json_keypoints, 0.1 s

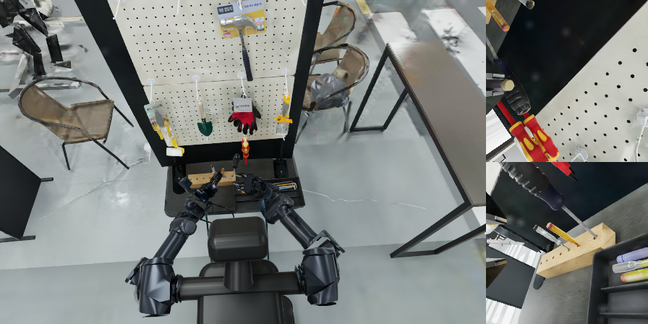R 541 -10 216, 55 67 -50, -82 32 -47, 36. L 561 82 239, 86 -49 -12, -24 -61 76, 12. Camera -159 -25 1448, 55 -1 -84, -6 -100 -3
{"right": {"points": [475.1, -90.2, 276.4, 564.1, -18.9, 229.7, 518.4, -1.0, 203.3]}, "left": {"points": [458.0, 141.8, 253.2, 557.5, 72.9, 251.0, 565.2, 92.0, 227.1]}}

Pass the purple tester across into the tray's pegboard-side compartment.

{"right": {"points": [474.4, -88.5, 277.2, 563.3, -17.1, 230.6, 517.7, 0.8, 204.2]}, "left": {"points": [449.7, 134.7, 254.7, 551.2, 70.0, 251.3, 556.1, 81.6, 235.8]}}
